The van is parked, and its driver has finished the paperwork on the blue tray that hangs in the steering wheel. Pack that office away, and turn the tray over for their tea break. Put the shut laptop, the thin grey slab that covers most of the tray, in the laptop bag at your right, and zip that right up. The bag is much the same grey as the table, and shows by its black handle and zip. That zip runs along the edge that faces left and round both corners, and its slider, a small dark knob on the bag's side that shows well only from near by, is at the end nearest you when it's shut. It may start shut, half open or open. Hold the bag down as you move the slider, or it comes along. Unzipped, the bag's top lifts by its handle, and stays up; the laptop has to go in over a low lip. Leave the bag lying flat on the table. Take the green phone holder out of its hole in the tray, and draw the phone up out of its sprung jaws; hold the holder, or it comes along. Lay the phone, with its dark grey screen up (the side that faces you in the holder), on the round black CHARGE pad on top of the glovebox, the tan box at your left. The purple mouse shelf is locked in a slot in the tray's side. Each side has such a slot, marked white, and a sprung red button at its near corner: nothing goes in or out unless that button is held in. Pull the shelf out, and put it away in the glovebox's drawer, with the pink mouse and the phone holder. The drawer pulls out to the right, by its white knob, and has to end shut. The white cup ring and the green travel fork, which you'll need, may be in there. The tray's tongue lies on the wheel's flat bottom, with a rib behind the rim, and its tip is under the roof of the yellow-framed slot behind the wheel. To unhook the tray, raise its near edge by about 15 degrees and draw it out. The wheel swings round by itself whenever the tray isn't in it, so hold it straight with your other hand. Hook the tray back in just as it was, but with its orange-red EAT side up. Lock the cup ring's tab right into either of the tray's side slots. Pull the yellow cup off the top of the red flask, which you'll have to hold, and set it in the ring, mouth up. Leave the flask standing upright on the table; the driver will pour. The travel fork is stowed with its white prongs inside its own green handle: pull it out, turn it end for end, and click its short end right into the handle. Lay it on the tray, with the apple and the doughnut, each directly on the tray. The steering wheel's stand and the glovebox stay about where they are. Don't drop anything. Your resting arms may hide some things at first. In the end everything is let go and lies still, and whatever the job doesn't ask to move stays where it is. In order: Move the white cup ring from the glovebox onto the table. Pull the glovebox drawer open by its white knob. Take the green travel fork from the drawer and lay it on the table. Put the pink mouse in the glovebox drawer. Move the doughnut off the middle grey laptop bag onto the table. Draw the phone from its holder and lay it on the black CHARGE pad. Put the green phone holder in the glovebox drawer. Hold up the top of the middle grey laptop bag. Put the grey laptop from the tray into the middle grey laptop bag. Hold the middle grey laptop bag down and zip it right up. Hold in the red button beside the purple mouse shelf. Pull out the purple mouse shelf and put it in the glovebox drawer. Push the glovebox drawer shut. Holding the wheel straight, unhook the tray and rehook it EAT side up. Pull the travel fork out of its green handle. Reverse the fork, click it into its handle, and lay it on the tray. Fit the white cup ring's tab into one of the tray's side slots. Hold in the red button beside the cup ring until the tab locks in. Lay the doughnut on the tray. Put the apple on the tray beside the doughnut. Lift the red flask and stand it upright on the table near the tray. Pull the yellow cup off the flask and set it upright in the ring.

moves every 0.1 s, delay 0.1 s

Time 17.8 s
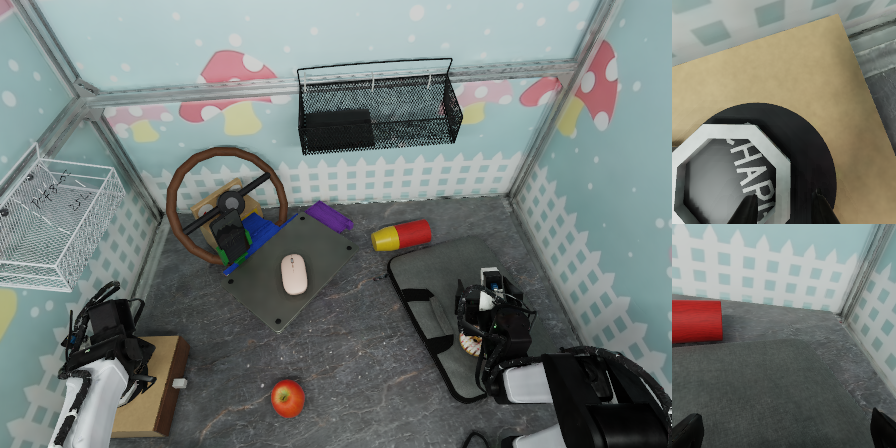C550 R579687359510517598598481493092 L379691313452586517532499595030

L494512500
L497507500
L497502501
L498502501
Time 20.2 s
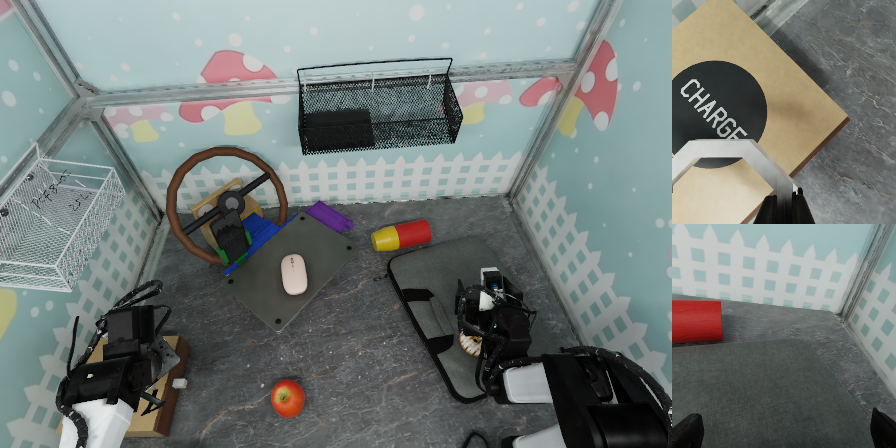C550 R579687359510517598598481493092 L403678311466586538574499568009

L569497492496553501492
L569497495498554501492
L569495498499554501492
L570494500501555501492
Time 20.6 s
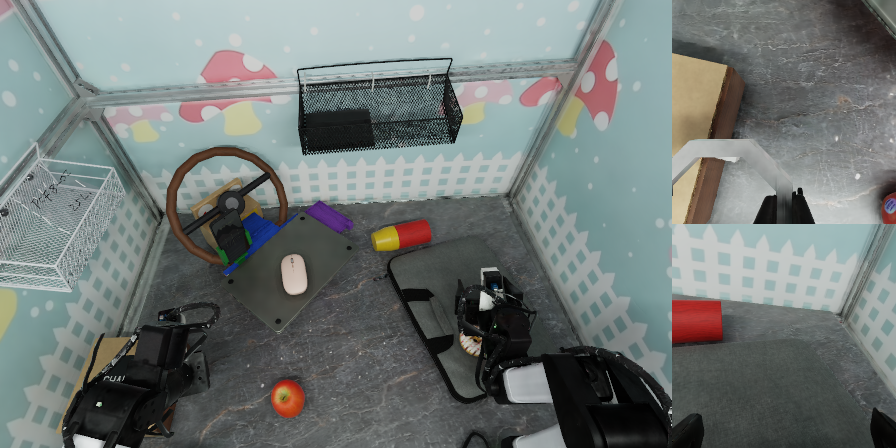C550 R579687359510517598598481493092 L426676309492586550599500516009

L572491503503556500492
L573488507505557498492
L574485510506558497492
L575484510507559496492
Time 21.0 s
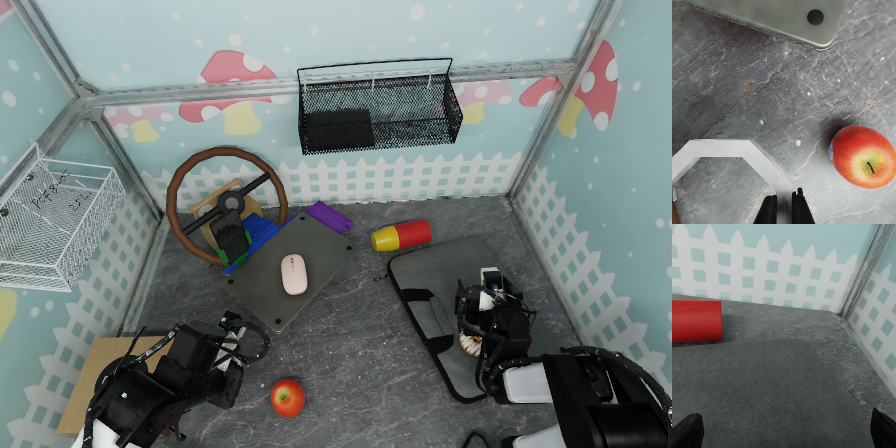C550 R579687359510517598598481493092 L447677307518588543592501460009

L576483508508560495492
L575484507508559494492
L573484506507559494492
L571486507508557493492
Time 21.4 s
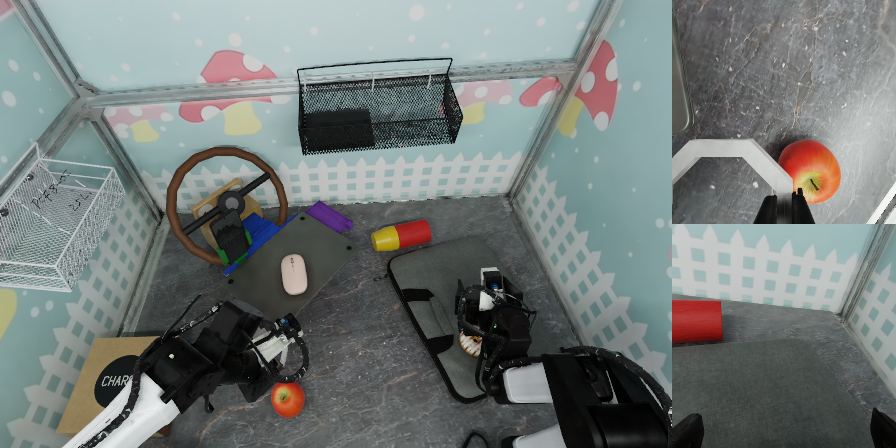C550 R579687359510517598598481493092 L467678308537589525556500417009

L568489507508555493492
L566502511508552492492
L567512515508549492492
L556533519507538492492
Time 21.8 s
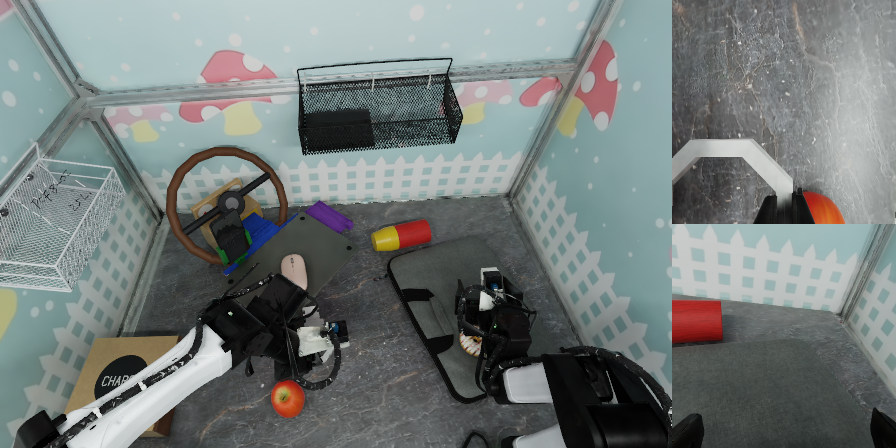C550 R579687359510517598598481493092 L487680311546589504508500400009

L545548521506529492492
L529549516504518493492
L521545511503512494492
L514536505502507495492
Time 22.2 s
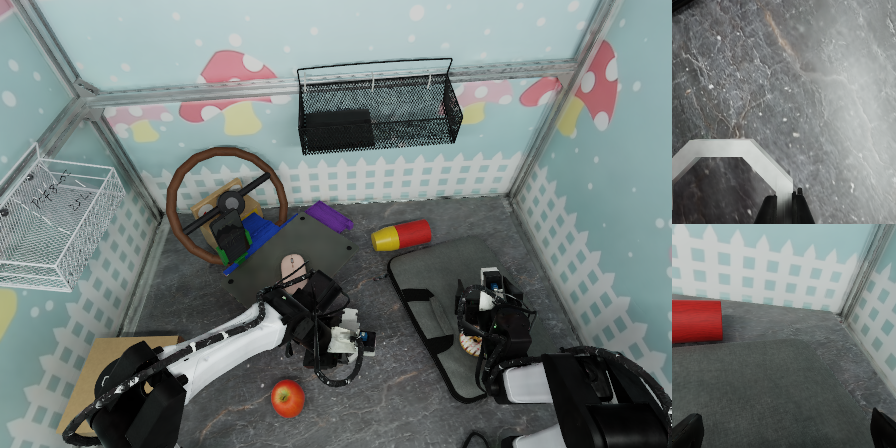C550 R579687359510517598598481493092 L498697317546588493482502402009

L511529503501505495492
L508526500499503496492
L505526496497503497492
L504518494497502497492
